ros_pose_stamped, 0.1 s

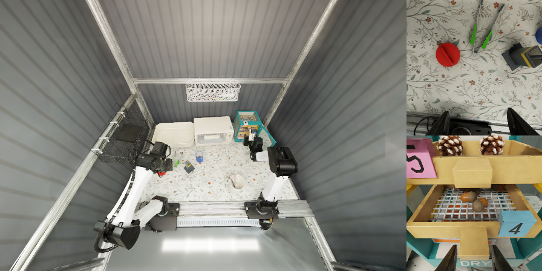R 501 -321 113, 97 -2 -26, -2 -100 0, 39. L 197 282 205, 33 5 -94, 16 -99 1, 60. Camera -115 49 882, 63 0 -77, -1 -100 -1
right_pose: {position: {x: 0.5013, y: -0.3213, z: 0.1128}, orientation: {x: 0.794, y: -0.008, z: 0.608, w: 0.007}}
right_gripper: {position: 0.0394}
left_pose: {position: {x: 0.1965, y: 0.2820, z: 0.2054}, orientation: {x: -0.983, y: -0.080, z: -0.167, w: 0.011}}
left_gripper: {position: 0.0604}

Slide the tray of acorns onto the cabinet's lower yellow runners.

right_pose: {position: {x: 0.5042, y: -0.3214, z: 0.1263}, orientation: {x: 0.760, y: -0.005, z: 0.650, w: 0.006}}
right_gripper: {position: 0.0399}
left_pose: {position: {x: 0.1965, y: 0.2819, z: 0.2057}, orientation: {x: -0.983, y: -0.080, z: -0.166, w: 0.011}}
left_gripper: {position: 0.0597}
